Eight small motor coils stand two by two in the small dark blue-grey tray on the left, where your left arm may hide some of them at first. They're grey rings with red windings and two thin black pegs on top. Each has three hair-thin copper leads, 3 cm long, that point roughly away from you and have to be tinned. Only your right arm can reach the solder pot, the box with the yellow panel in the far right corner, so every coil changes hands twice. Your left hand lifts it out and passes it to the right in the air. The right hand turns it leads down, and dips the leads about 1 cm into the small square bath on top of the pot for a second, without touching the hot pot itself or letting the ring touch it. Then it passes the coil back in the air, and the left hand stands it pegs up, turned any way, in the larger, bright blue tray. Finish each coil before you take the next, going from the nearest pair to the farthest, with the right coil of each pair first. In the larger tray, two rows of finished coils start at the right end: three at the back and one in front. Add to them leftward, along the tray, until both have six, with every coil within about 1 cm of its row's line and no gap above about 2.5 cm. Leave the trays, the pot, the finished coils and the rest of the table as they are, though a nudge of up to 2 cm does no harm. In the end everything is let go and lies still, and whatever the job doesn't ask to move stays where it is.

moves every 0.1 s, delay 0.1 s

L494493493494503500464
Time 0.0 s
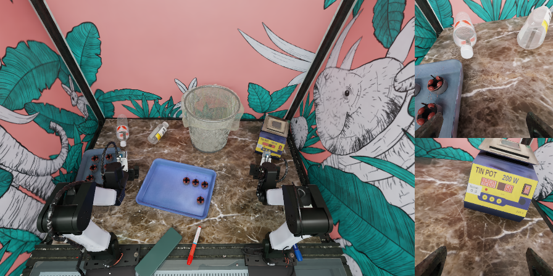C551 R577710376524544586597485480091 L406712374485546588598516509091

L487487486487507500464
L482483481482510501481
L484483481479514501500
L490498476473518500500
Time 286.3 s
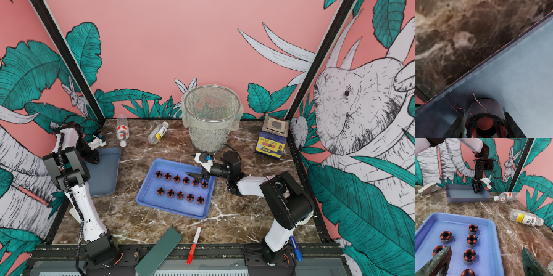C551 R484685358405514528525484595080 L358726384503600503589498454037

L499499502501500500488
L499499502501500500488
L499499502501500500488
L499480503
L499461502
L515448500506498498490
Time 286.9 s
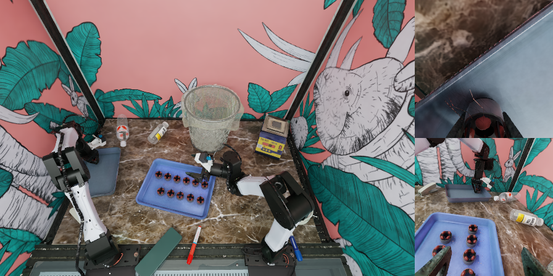C551 R484685358405514528525484595080 L358723383504600503589498454035

L534448494510497496490
L547459487508496492490
L549462496510497491490
L546469505510496491490
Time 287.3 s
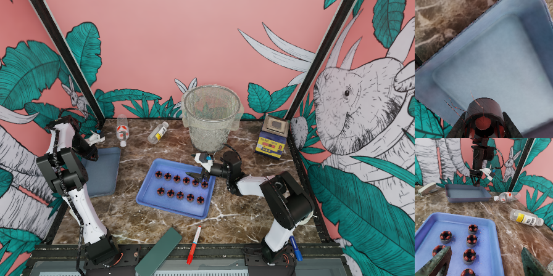C551 R484685358405514528525484595080 L365710378506600504590497456035

L534484505507496492490
L535489502505496490490
L537487501505496489490
L544482499505496488490
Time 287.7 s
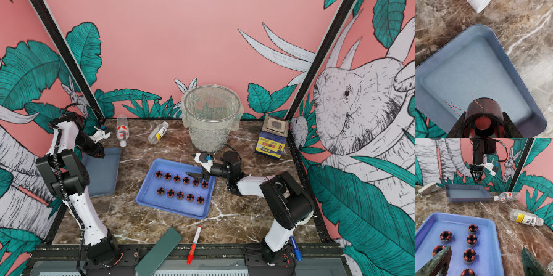C551 R484685358405514528525484595080 L378703377513599510590492458035

L537481501506497490490
L540480500505497489490
L541482498503497488490
L547484495501497486490
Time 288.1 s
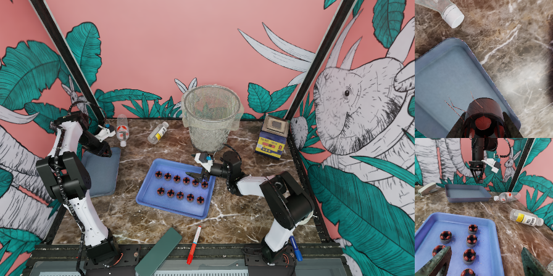C551 R484685358405514528525484595080 L388697376520597513591486460035

L540486497501498488490
L541486495501497487490
L543485495500497486490
L548484493500497484490
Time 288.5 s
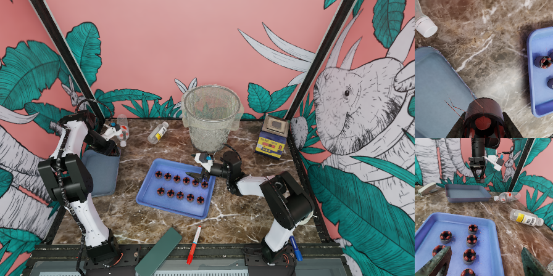C551 R484685358405514528525484595080 L399694374529595512590478461035

L541485496500497486490
L542486494499497486490
L544486494498497485490
L550485492497497483490
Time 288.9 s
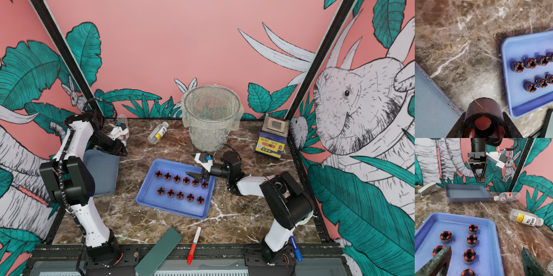C551 R484685358405514528525484595080 L411690372538592511588469463035

L543487494498497485490
L543486494497497485490
L544486493496496484490
L550485492494497483490
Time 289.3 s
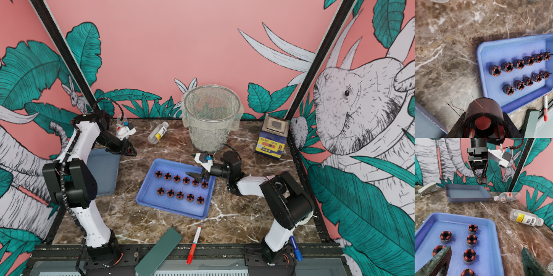C551 R484685358405514528525484595080 L422687370547588508584458466035

L542487493495497485490
L543486493494497485490
L544486492492496484490
L550484491490496483490
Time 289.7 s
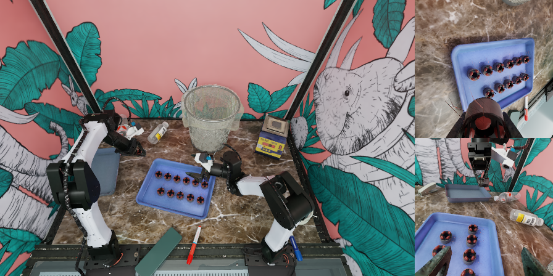C551 R484685358405514528525484595080 L434684367555583504580448471035

L543486492492497485490
L542486492490496485490
L544486492489495485490
L550486491487495484490
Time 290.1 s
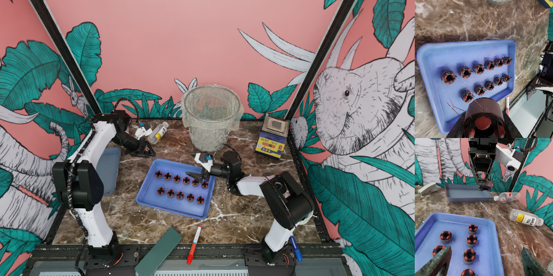C551 R484685358405514528525484595080 L446682365563578498576438478035

L554487490489495484490
L554488492492494483490
L553489493495494483490
L542486498498494485490
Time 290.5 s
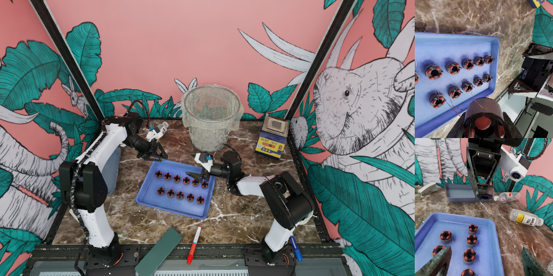C551 R484685358405514528525484595080 L460681360570571492570430489035

L543487501501496487490
L544491502502497489490
L546496500502498491490
L542496500502499491490
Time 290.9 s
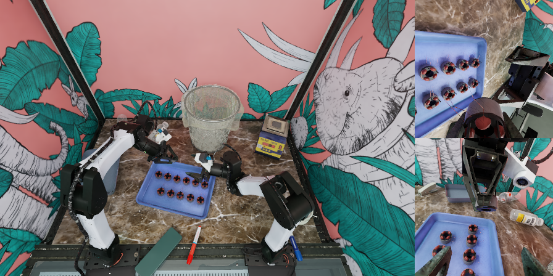C551 R484685358405514528525484595080 L470680358574567493567426493035

L534497503502498492490
L526499506503498493490
L522500506504499494490
L519500505504500494490
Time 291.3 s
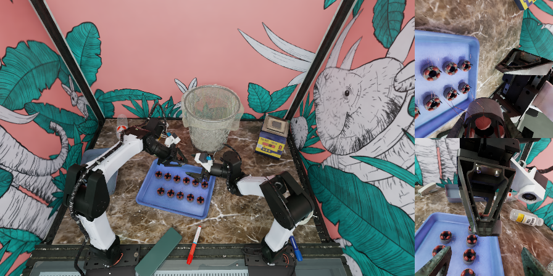C551 R484685358405514528525484595080 L481683357576565493565424496035

L517499505505500495490
L515500505504500495490
L514500505504500495490
L514501505504500496490
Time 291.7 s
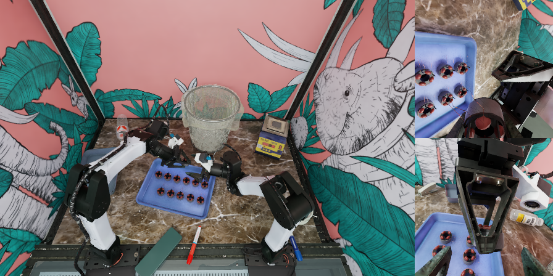C551 R484685358405514528525484595080 L484684356577564493564423496035

L514502505504500496490
L512500505505501496490
L509500505504501496490
L507499506504500497490
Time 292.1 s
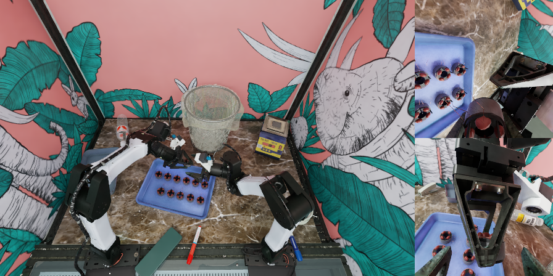C551 R484685358405514528525484595080 L486685356577564493563423496035

L507499506504500497490
L507499505504501497490
L507498505504501497490
L506498504503501497490
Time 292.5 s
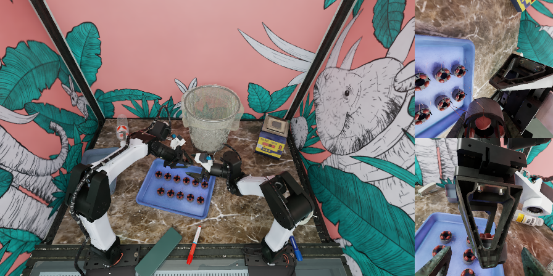C551 R484685358405514528525484595080 L487685357577563494563423495035

L504499503502501497490
L503500502
hold
hold
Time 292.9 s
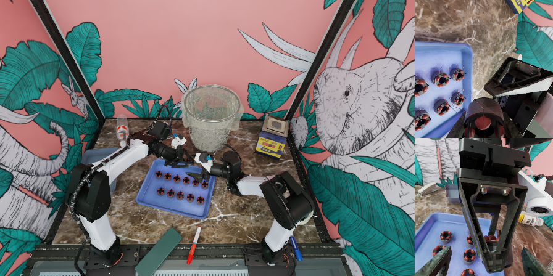C551 R484685358405514528525484595080 L488685358578562496562422493035

hold
hold
hold
hold
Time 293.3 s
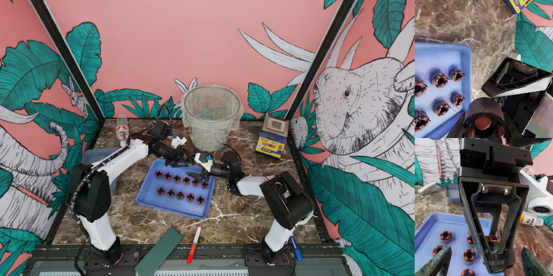C551 R484685358405514528525484595080 L488685358579562496561421492035

hold
hold
hold
hold
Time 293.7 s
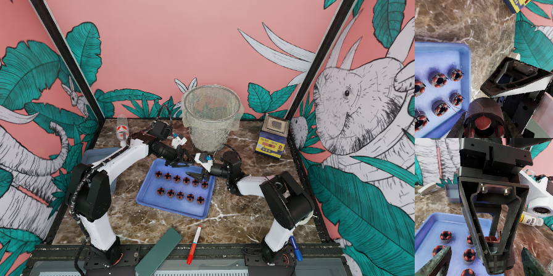C551 R484685358405514528525484595080 L488685358579561495561421493035

hold
hold
hold
R500500500500500500460
R500500500500500500460
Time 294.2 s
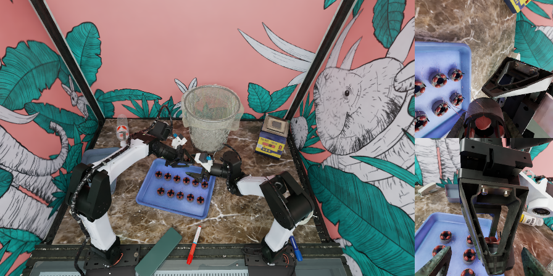C551 R484685358405514528525484595071 L488685358579561495561421493035

R500500500500500500461
R498501496500499500481 L499499503
R498501495500498500488 L499499504503499500490
R498501495500498500488 L500499504503499500490
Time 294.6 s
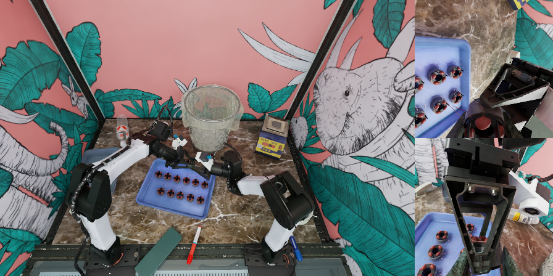C551 R485685360406514530528483595035 L488685356579561493561421494035

R498500495500498500488 L500499504
R498500495 L500499504503499500520
R498500496 L500499504503499500520
R498500496 L500499503502499501515
L497502498
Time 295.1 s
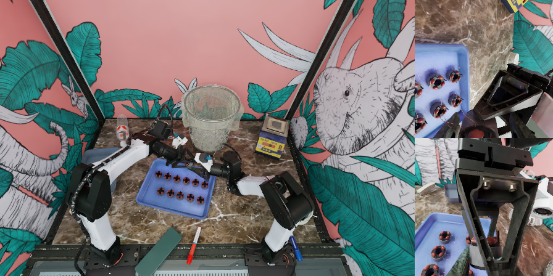C551 R484685358405514528526483595035 L489685358580560495560420492053

R502500501 L497502498
R502500501 L497502498
R509506500 L497502498499499502516
R516511499 L497501498499499502516
R524517497 L499499498499500501509
